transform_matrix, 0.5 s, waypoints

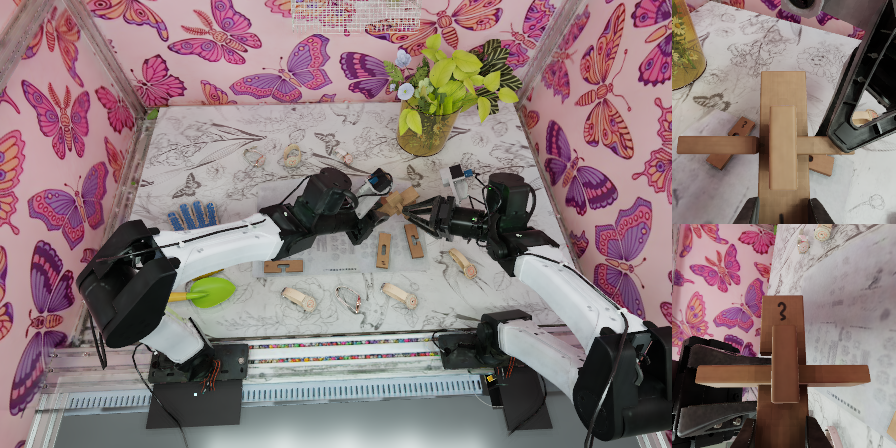R 246 -143 176, 40 87 -30, 15 -39 -91, 27. L 257 -85 168, 36 -80 -48, -91 -42 2, 27. Camera -130 30 825, 48 -3 -88, -4 -100 1
right matrix: 0.905 0.152 0.397 0.246 -0.315 -0.388 0.866 -0.143 0.286 -0.909 -0.303 0.176; gripper: 0.027
left matrix: 0.220 -0.906 0.361 0.257 -0.432 -0.423 -0.797 -0.085 0.875 0.019 -0.485 0.168; gripper: 0.027

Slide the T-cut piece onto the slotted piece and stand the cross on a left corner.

right matrix: 0.905 0.153 0.398 0.240 -0.316 -0.385 0.867 -0.145 0.286 -0.910 -0.300 0.176; gripper: 0.015
left matrix: 0.203 -0.913 0.353 0.256 -0.404 -0.407 -0.819 -0.084 0.892 0.024 -0.452 0.168; gripper: 0.015
